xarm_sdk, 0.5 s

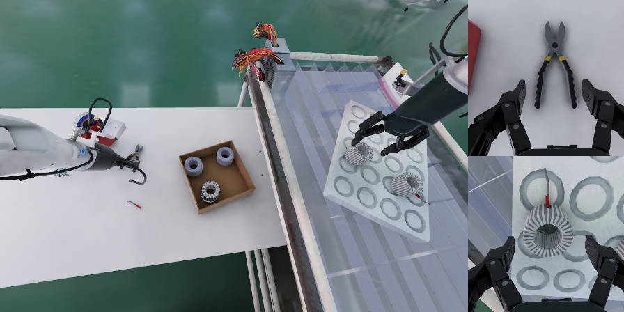R 396 -475 282, -1 0 -100, -39 -92 1, 82. L 493 233 28, 39 -13 -91, -32 -95 0, 66. Camera 147 -4 717, 46 -18 -87, -9 -98 15
right.set_servo_cartesian([396.2, -475.1, 282.0, 179.7, 0.3, -22.9])
right.set_gripper_position(709)
left.set_servo_cartesian([493.4, 232.6, 28.0, -179.8, -24.2, -18.7])
left.set_gripper_position(572)

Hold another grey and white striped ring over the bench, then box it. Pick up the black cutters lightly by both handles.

right.set_servo_cartesian([395.9, -474.0, 262.4, 179.6, 0.0, -23.0])
right.set_gripper_position(385)
left.set_servo_cartesian([494.7, 230.0, 13.1, -179.7, -24.4, -18.7])
left.set_gripper_position(371)
